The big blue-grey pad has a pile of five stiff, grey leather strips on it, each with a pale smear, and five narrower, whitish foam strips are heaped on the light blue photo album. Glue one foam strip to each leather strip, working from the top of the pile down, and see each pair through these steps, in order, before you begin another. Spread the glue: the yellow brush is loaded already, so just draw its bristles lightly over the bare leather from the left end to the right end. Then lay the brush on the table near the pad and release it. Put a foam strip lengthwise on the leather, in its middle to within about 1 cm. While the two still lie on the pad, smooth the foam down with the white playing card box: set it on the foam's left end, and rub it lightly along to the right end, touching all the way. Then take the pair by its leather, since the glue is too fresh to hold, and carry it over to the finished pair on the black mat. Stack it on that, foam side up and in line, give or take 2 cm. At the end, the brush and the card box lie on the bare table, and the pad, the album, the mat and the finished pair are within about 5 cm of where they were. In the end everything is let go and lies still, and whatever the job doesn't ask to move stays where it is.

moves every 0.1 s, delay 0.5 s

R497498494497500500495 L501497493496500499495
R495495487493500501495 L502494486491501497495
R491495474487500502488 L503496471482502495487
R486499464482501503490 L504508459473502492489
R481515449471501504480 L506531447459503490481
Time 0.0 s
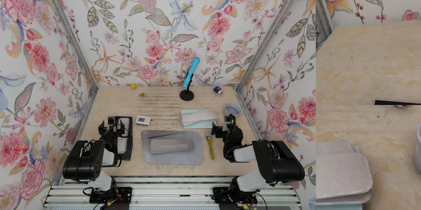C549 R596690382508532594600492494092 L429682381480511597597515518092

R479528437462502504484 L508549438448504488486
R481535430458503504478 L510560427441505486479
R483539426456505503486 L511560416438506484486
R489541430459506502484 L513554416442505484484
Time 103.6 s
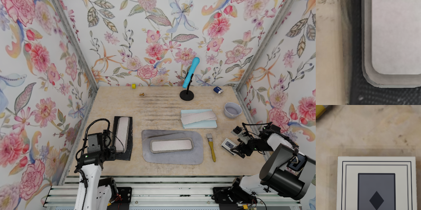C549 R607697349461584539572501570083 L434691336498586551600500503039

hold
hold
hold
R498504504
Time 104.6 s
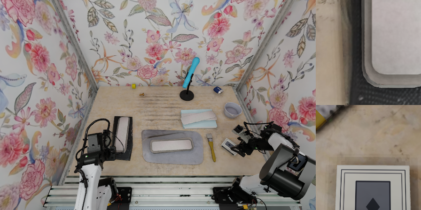C549 R607695350460582541572500570083 L434691336498586551600500503039

R498523509500504498500
R501516506500503498500
R501513502499503498500
R501511499498502498500
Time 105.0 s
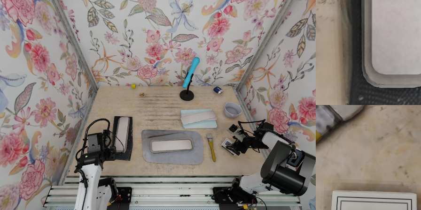C549 R602702354458581540570501571083 L434691336498586551600500503039

R500510497497502498500
R499511496497502499500
R499511495497501499500
R500509496497501499500
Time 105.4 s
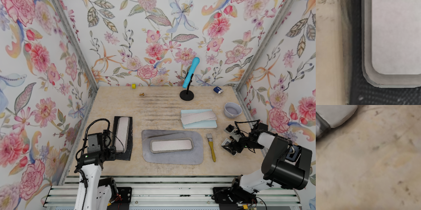C549 R601705357459581542572500570083 L434691336498586551600500503039

R501505498
R501502500
hold
hold
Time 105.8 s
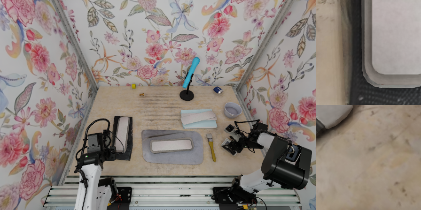C549 R601706357459581542572500569083 L434691336498586551600500503039

hold
hold
R499500499500500500470
R499500499500500500470
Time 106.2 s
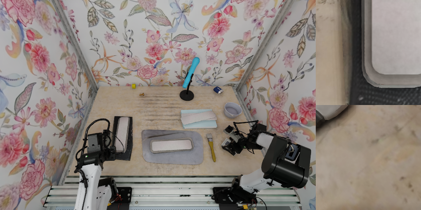C549 R602707356461582541573500569083 L434691336498586551600500503039

R499500500500500500483
R500500500500500500490
R500500500500500500490
R500500500500500500490
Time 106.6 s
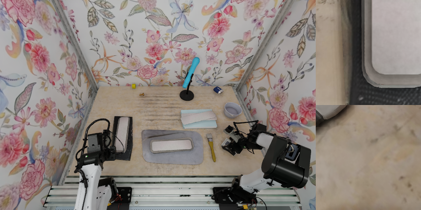C549 R602708356461582541573501569070 L434691336498586551600500503039

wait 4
R500493500500499500490 L506502499
R500486500500498499490 L512504499502499500500
R499470501500496498490 L523508498503497500500
R498455502500494497490 L529513496504494500500
R485446505501491495490 L535518496505490500500
R469447502501489495490 L534517498507486501500
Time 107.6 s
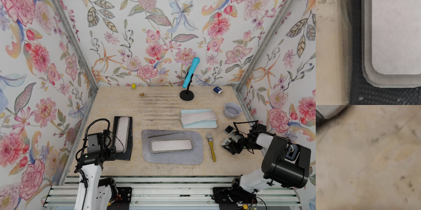C549 R602708356461582541573501569064 L434691336499586551600500503039

R445467496498488495490 L532517500508482501500
R434485493496490496490 L529516503510478501500
R429495495496492495490 L528515505512477500500
R431500498497495495490 L529513506514478499500
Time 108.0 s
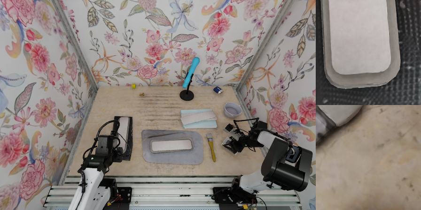C549 R601699357461584539570499571064 L447693334504584554600499494039

R432499503499497494490 L529511507515479498500
R433497509501498494490 L531507509515481496500
R431496513502499495490 L527503511515484495500
R429492519504499496490 L521503511514487494500
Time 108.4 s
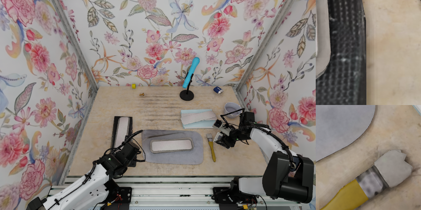C549 R578692356458587528553499585064 L462699332499583555600503497039

R426489521505499497490 L510506510511490495500
R424488521505498497490 L502511508508493498500
R423489519505497497490 L498511506506495499500
R422490516504496497490 L494513504505497501500
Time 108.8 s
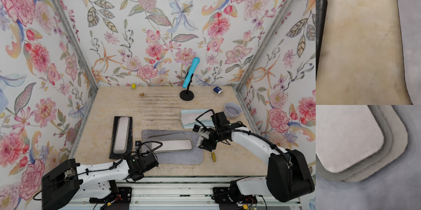C549 R553696351462591516541501591064 L473706330490580560599506509039

R427491512502495497490 L491510502504498502500
R431492510501495496490 L489507501503498503500
R445499508501496496490 L488507498501499505500
R456505507501497497490 L487507498501499505500
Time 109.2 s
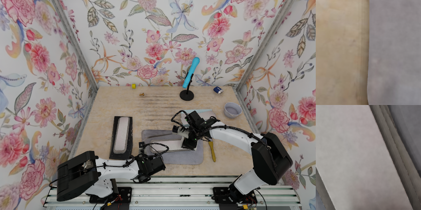C549 R528696354466593513532498595064 L478709333490576564599499516039

R477514505 L486507497500499506500
R489518506 L486507497500499506500
R495514508 L486507497499499506500
R495511509503502501490 L488506496499500505500
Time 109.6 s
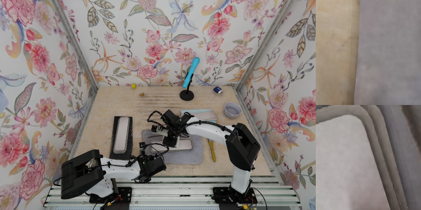C549 R503696356468594511523497597064 L479710334492575566598496517039

R495507509503501502490 L489506496498500505500
R496506509503501502490 L489506495497500505500
R496505510503501501490 L489506495497500505500
R496505510503501501490 L490506495497500505500
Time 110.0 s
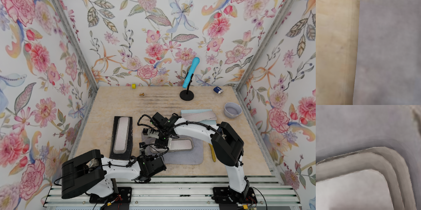C549 R498702355472596508520498598064 L479710334492573568598495517039

R497505510503501501490 L490506495497500505500
R497505510503502501490 L490506495497500505500
R497505508 L491506495497500505500
R497505506 L491506495497501505500
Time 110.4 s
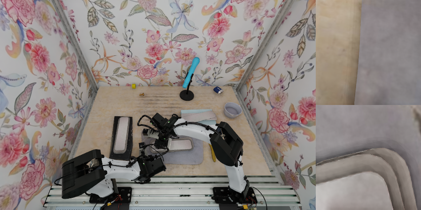C549 R498702355471595508520498598064 L479710335491572568598495518039

R498505504 L491506495496501504500
R500505504 L492506494496501504500
R500505504 L492506494496501504500
R500505504 L493506493496501504500
